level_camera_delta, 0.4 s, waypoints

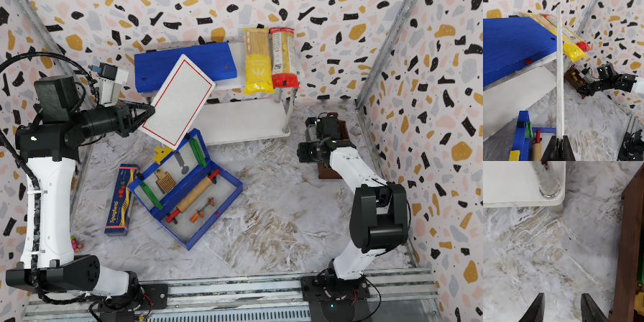R 220 841 562, -20 83 52, 98 13 16, 35. L -218 510 461, 75 33 58, 66 -39 -64, 5. Camera 949, 0 85 53, 100 0 0

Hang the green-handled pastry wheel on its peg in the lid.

R608518547471513489501 L500500500500500500495
